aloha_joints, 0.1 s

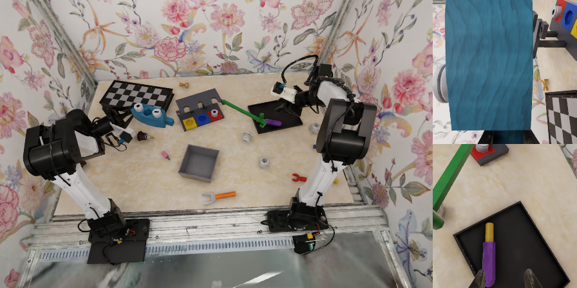R joints -15 105 78 -42 -40 -81, 419 -302 136, 43 56 -71, 89 -37 25, 35. L joints 19 107 40 66 73 91, 402 268 172, 58 -82 -1, -2 1 -100, 24. Camera -183 -39 834, 53 0 -85, -5 -100 -3
[0.326, 1.873, 0.692, 1.149, 1.270, 1.591, 0.26, -0.259, 1.836, 1.359, -0.729, -0.699, -1.418, 0.38]

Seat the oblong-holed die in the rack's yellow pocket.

[0.326, 1.873, 0.692, 1.149, 1.270, 1.591, 0.00, -0.187, 1.628, 1.355, -0.727, -0.714, -1.358, 0.39]
